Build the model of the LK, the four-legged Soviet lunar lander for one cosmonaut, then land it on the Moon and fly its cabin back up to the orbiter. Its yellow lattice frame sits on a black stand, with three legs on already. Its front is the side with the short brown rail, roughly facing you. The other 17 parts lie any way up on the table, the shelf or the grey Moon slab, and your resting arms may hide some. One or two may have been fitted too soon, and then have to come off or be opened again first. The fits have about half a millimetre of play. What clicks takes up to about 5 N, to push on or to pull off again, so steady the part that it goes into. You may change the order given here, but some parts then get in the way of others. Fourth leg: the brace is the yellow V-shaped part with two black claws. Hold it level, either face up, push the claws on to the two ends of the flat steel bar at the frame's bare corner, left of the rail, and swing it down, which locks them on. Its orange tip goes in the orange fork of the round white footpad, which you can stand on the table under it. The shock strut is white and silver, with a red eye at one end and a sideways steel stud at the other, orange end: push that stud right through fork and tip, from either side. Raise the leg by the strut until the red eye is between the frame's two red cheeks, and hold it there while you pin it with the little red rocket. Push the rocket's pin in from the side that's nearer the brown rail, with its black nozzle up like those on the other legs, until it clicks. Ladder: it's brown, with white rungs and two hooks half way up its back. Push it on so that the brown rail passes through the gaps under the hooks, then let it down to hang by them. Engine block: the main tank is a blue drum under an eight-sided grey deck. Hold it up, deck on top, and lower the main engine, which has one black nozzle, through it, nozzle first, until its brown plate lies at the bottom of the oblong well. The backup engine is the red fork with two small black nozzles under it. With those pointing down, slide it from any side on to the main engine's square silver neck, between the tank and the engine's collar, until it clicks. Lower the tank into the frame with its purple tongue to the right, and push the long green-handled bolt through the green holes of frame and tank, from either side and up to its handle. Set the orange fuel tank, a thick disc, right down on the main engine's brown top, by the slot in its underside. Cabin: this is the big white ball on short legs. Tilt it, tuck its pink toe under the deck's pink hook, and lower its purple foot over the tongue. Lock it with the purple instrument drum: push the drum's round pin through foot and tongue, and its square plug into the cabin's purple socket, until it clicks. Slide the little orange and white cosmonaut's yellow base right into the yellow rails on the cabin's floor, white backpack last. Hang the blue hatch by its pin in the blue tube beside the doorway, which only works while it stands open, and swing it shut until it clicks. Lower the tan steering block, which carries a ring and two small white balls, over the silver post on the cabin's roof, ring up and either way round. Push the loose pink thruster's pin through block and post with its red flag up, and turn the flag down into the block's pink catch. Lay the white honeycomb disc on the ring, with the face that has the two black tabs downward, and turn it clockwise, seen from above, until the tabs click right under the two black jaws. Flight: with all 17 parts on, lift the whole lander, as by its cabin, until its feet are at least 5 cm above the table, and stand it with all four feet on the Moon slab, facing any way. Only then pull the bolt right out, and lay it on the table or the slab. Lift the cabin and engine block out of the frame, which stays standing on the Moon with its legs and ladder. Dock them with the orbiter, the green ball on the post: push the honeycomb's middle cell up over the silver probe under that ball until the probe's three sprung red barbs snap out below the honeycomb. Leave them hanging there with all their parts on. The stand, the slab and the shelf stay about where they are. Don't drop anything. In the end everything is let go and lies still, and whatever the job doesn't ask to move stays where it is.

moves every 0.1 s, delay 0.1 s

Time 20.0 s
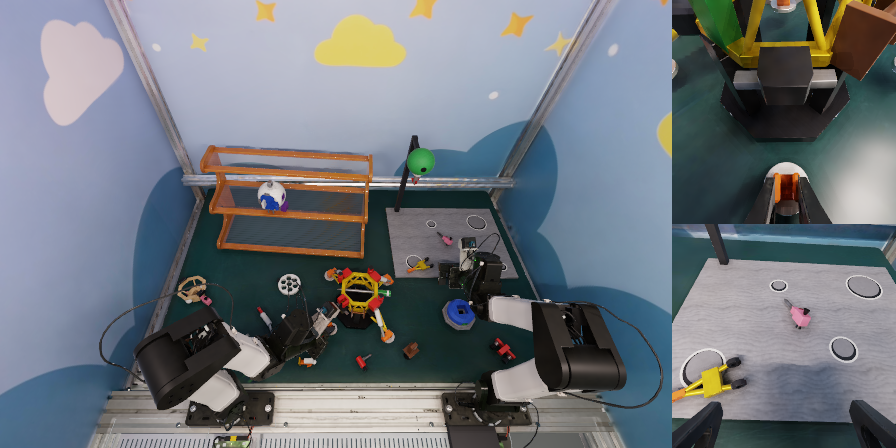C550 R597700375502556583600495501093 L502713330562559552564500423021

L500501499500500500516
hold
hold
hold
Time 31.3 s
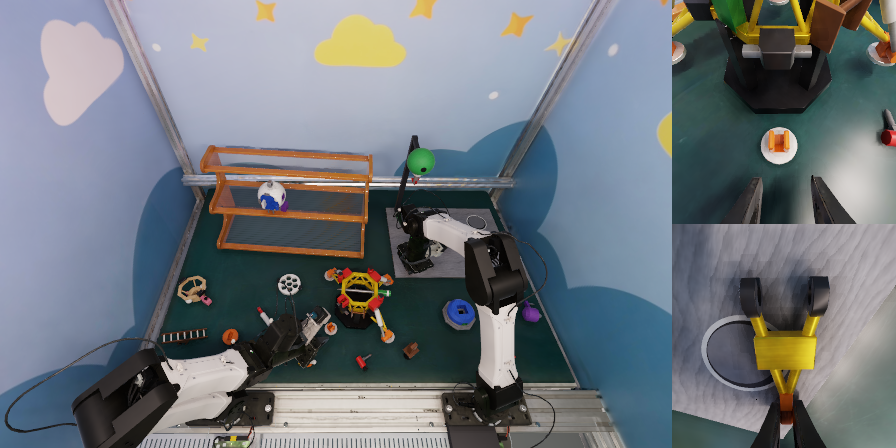C550 R564714376502600501540501408008 L496709322564563544562491422037

R474453497518486518493 L522435495474502475500
R468438487524482523493 L523419500473502471500
R463429477528478527493 L522413501471502469500
R460428476531477529493 L521411499470503469500
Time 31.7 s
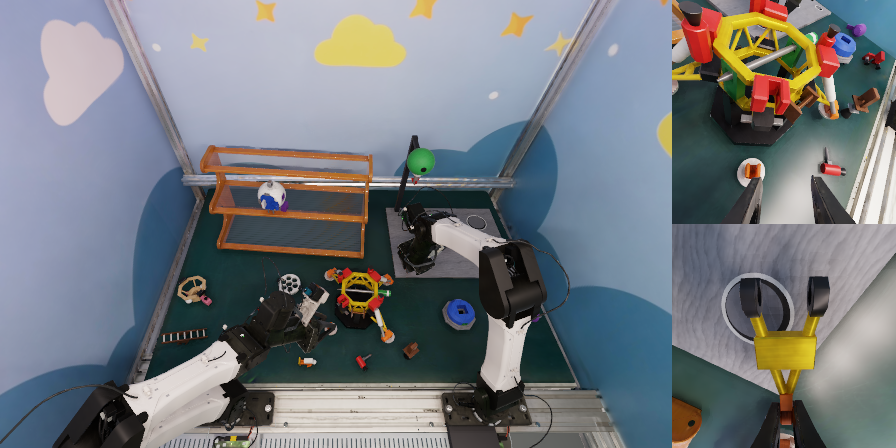C550 R559703370486598514549519415008 L502684326580549535557460428037

R459433475532476530493 L520412498469504469500
R459436473532475530493 L520410499470504469500
R459435474533475530493 L518412501472504470509
R458433473535474531493 L517414503473504471509
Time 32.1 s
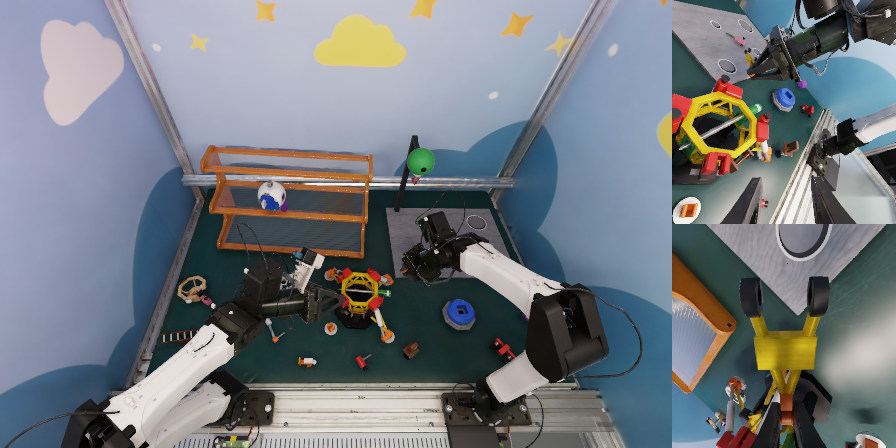C550 R551687359458585532555552434008 L508656328592529525539428442041

R459430472536474531493 L514423503478504475509
R460428470537474531493 L513429503483504478500
R461425469538474531493 L509444501489504483500
R462423467539474531493 L507456501493503487500
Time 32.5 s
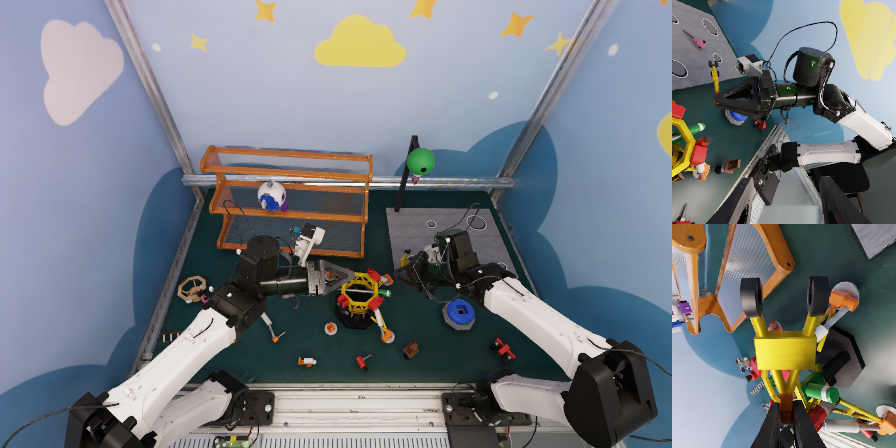C550 R542673349431560541547580463008 L512638330597514518521412458049

R465422464540474532493 L504472501496502492500
R467420461541475532493 L502480500499502495500
R470420458540475532493 L501484500501501496500
R473420455540476532493 L501485500502501497500
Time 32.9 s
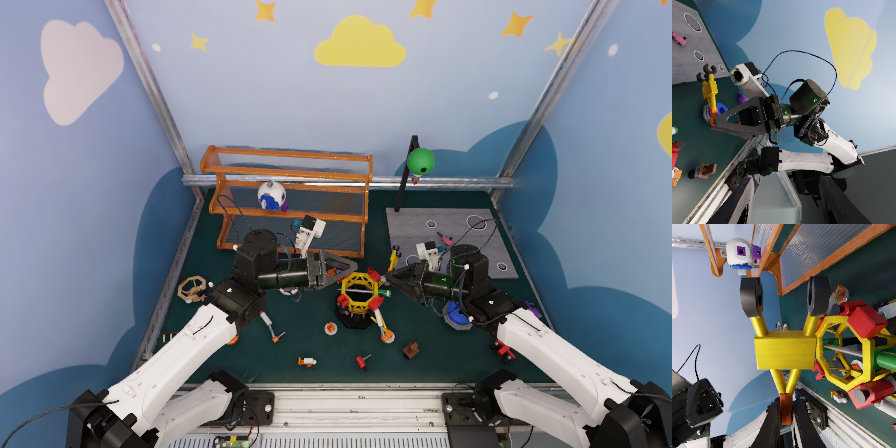C550 R532659339412528537529596497008 L513634330598511517517409463049

R477426455538477530493 L501486501503501497500
R480433453535478528493 L501486501503501497500
R484443458530481525493 L501486501503501497500
R486453462526483521493 L501487501503501497500
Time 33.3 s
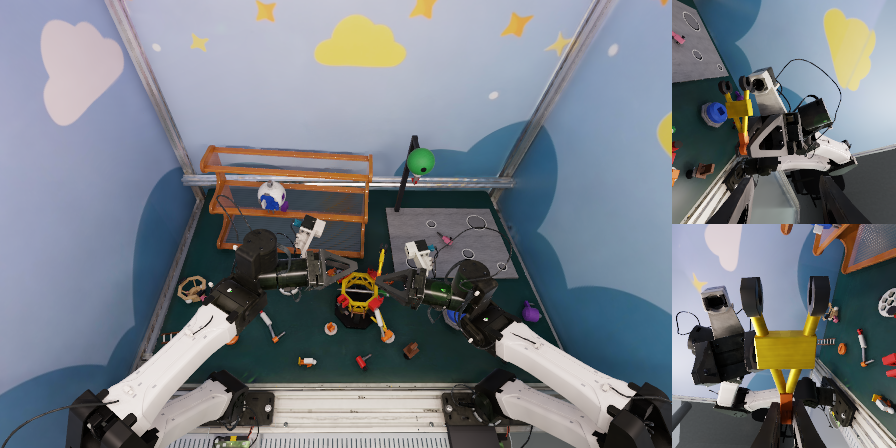C550 R524646329403499522505597524008 L513634330598510517516408463049

R491465470520487516493 L501487501503501498500
R495472475516490513493 L501488501503501498500
R500476481513493510493 L501488501503501498500
R502480484511495508493 L501488501503501498500
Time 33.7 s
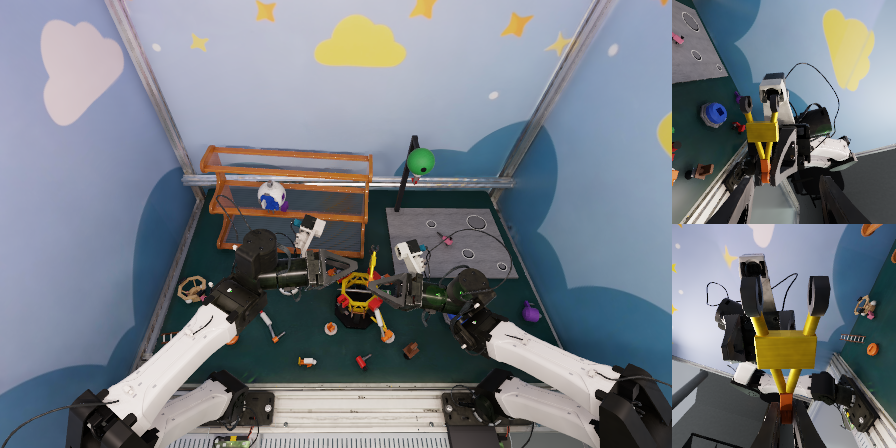C550 R520642324401489513494594532008 L513634330598510517516408463049

R504483487509496506493 L501488501503501498500
R504485487509496506493 L501488500503501498500
R504486488508497505493 L501488500503501498500
R504486488508497505493 L500489500503501498500
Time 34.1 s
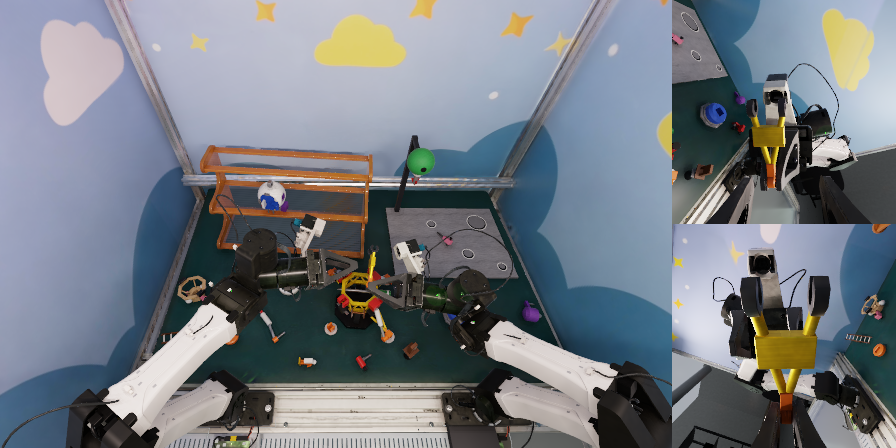C550 R520641323401487512492594534008 L513633330598510517516409463049

R504487488508497505493 L500491500503501498500
R504487489508497505493 L500491500503501498500
R504487489508497505493 L500491501503501498500
R504487489508497505493 L500492501
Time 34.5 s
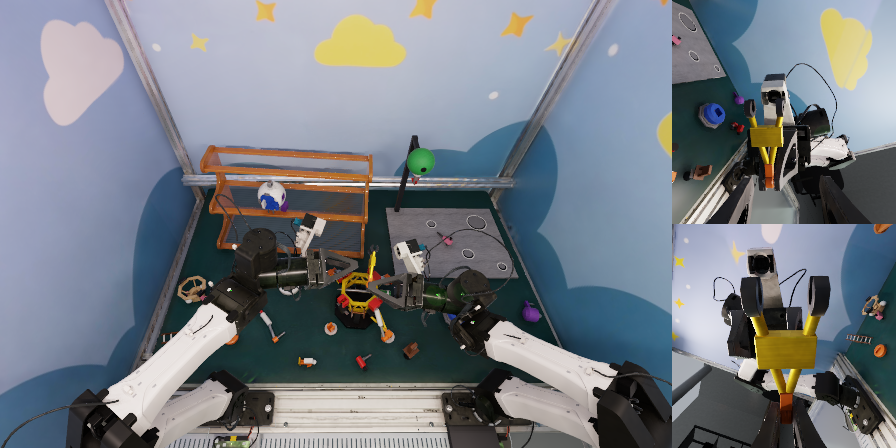C550 R520641323402487512492594534008 L513633330598509516515409462049

R504488488508497504493 L500492501
R504488488507497504493 L500492501
R504488488507497504493 L500492501
R504488489507497504493 L500493501
R504488489507497504493 L500493501
R504488488507497504493 L500492501
R504488488507497504493 L500493501
R504488488507497504493 L500493501
R504488489507497504493 L500493501
R504488489507497504493 L500493501
R504488489507498504492 L500493501
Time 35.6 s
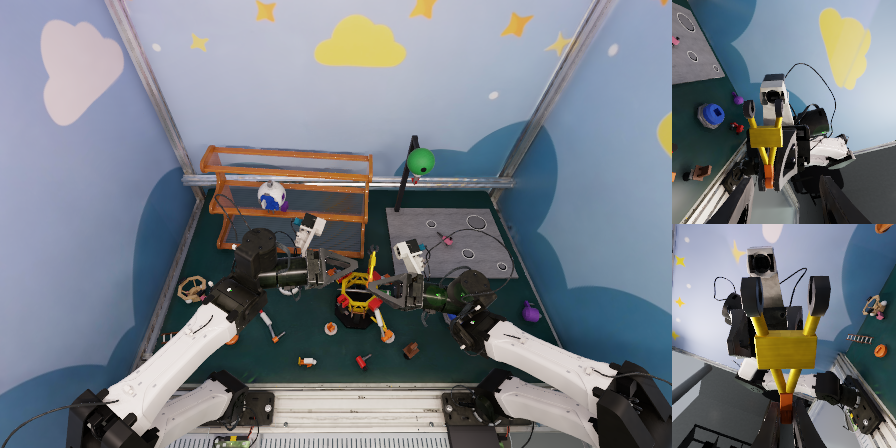C550 R520641323401487511491594534008 L513632330598509516514409462049

R504488490507498504493 L500493501
R504488490507498504493 L500494501
R504489491507498504493 L500496501
R504489491507498504493
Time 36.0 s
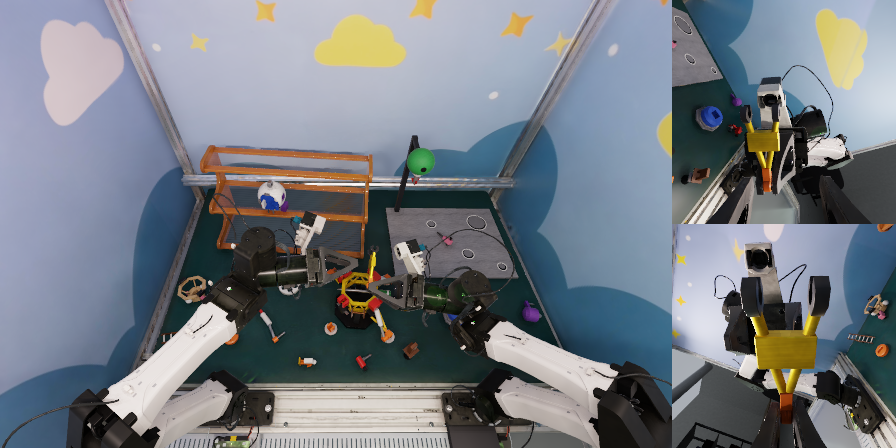C550 R520640323401486510491593534008 L513631330598508516513409460049

R504489491507498504493
R504490492506498504493
R503490492506498504493
R503491493505499503493
